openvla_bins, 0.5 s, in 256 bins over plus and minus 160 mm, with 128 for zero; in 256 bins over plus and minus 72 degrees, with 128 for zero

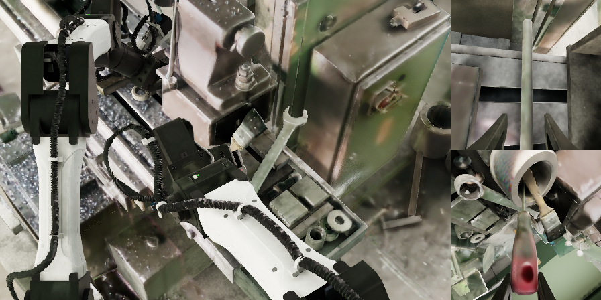R 22 35 870, 35 -15 92, -34 -94 -2, 26. L -130 -152 1182, 58 22 78, 63 48 -61, 40. Camera 891, 0 -58 -81

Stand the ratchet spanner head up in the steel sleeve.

133 127 136 127 124 131 1 128 128 128 128 128 128 106
